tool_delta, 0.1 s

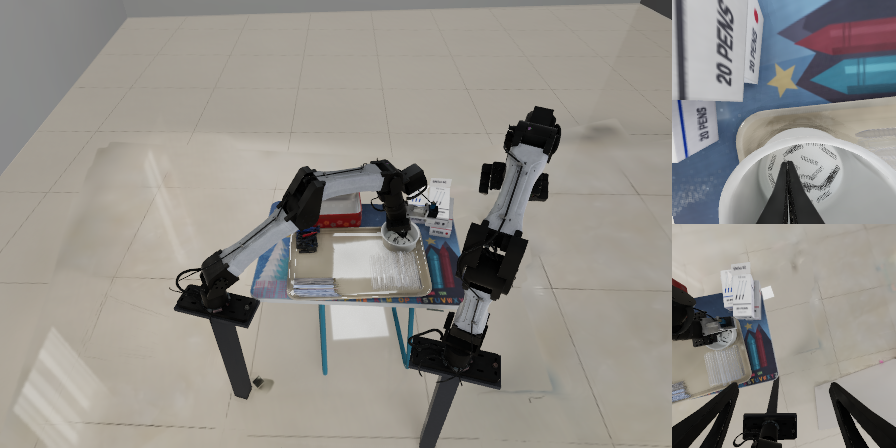R 398 641 796, 14 87 46, 97 -2 -26, 95. L 201 924 953, 29 96 5, -8 7 -99, 3. Camera 953, 0 68 73, 100 0 0

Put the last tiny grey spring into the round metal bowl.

R500500500500500500500 L501501495500500500513
